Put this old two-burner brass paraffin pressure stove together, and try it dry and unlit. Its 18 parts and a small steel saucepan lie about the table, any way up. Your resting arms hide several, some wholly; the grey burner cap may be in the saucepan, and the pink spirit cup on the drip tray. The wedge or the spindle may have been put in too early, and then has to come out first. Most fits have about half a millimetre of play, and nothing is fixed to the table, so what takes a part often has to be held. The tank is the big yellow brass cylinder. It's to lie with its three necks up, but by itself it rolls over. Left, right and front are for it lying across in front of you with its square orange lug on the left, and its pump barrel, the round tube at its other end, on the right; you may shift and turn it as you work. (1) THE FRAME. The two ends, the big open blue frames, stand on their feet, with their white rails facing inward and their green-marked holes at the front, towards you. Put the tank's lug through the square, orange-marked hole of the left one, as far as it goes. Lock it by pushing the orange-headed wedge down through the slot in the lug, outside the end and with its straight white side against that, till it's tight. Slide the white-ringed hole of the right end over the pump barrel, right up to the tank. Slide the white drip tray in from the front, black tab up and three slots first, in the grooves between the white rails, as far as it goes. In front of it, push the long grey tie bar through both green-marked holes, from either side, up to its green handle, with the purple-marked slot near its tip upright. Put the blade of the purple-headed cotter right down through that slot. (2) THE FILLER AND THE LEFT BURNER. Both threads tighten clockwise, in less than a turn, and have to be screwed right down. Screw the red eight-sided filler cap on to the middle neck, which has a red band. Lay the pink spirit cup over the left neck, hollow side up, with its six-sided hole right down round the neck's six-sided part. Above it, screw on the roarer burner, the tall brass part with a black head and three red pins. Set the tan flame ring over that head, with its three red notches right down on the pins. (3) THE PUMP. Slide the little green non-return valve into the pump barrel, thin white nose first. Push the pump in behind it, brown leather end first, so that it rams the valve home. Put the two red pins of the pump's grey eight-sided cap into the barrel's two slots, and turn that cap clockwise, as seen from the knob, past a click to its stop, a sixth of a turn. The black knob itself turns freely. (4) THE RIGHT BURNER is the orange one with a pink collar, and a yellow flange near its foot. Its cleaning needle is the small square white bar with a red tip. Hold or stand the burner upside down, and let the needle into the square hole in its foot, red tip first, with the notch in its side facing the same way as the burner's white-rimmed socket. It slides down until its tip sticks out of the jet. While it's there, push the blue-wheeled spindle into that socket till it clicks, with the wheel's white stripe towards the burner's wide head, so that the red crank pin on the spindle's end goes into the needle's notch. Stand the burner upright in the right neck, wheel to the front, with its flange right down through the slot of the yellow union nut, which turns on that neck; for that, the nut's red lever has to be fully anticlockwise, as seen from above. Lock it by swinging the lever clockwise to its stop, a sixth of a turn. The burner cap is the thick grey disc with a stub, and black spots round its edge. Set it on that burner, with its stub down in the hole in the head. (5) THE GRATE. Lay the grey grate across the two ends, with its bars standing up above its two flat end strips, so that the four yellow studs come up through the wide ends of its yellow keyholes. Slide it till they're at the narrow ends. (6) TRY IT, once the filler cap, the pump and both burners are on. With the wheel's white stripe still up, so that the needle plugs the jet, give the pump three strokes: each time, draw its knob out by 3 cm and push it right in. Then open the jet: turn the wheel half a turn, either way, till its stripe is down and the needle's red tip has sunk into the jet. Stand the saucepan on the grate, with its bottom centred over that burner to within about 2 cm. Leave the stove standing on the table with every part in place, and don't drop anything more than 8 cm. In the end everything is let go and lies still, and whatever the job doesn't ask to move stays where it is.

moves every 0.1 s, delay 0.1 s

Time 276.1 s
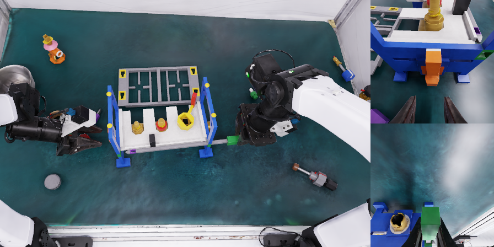C563 R546666320475596493515497401019 L455673324583555511514499401034

L501497501
hold
hold
hold
hold
